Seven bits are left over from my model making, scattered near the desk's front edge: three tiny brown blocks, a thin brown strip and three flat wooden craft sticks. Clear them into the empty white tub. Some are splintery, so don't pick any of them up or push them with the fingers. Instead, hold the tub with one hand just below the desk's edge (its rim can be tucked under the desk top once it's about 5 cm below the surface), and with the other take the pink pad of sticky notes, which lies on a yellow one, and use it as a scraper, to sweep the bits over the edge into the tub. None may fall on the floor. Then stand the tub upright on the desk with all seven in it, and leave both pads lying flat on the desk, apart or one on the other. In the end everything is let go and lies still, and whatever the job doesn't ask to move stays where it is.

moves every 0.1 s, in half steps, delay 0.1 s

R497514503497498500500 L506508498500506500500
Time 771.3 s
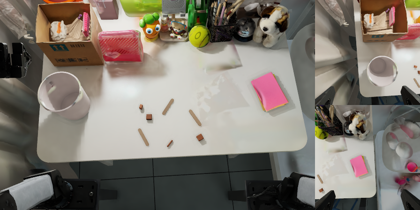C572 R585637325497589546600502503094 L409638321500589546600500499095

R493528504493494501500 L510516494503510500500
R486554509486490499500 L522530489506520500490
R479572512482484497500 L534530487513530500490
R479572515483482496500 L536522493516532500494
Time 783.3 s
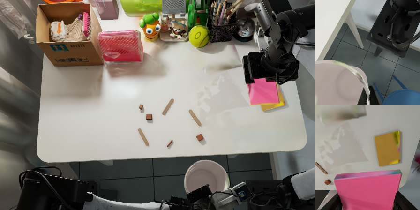C572 R556676324501600498600500506070 L531703251550581530546505412004

L511562501508500494496
L510578502509498495496
L505566503509500498496
L505566503509500498496
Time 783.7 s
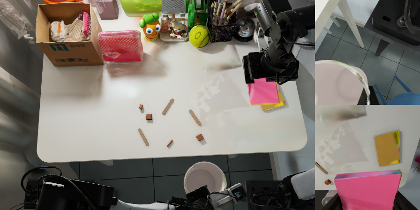C572 R556676324501600498600500506070 L531715251549581531547506412004

L509564505509500495496
L508576506510500497496
L500578521514500501496
L499562533515500503496
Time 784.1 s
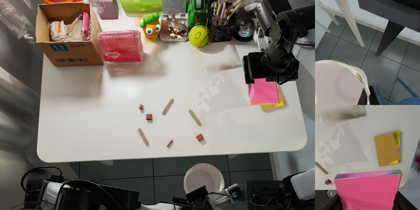C572 R556676324501600498600500506070 L531727252549581532547507412004

L504538533516500500496
L505518543516500500496
L502510546517500501496
L496508545515500503496
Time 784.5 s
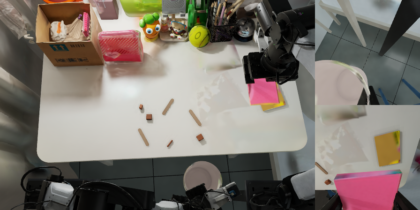C572 R556676324501600498600500506070 L532733255549580534546510412004

L492510540515500506496
L490512535514500507496
L490512529514500507496
L489512527514500507496
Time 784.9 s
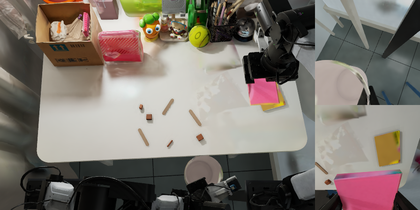C572 R556676324501600498600500506070 L532732259549579537546512412004

L490512529514500507496
L489512530512500508496
L489512527511498507496
L490512522511498507496
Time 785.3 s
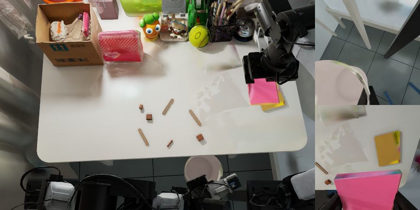C572 R556676324501600498600500506070 L532733261548579538546514412004

L489512515509500505496
L490510513509500505496
L492510512509500505496
L492510512508498506496
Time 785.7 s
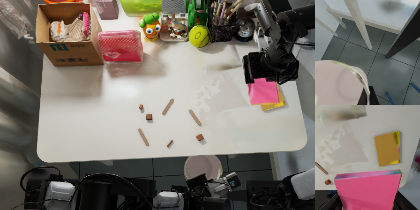C572 R556676324501600498600500506070 L532733262548578539546516412004

L492508509507498505496
L495504507
L498500504
hold
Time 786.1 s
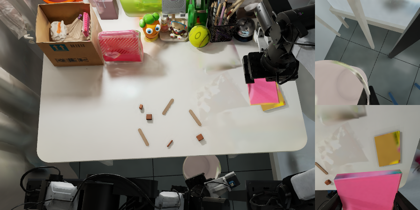C572 R556676324501600498600500506070 L531734263547578542546519413004

hold
hold
hold
R485510504503504500505 L496498498500500500505
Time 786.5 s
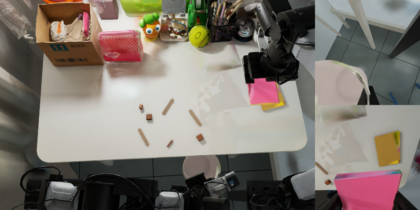C572 R556676324501600498600500506070 L531734264546578542546520413004

R470518507506506500500 L493496498
R448532512511510501500 L490494498
R436542520514516501500 L487494497
R428546526518520503500 L487490497
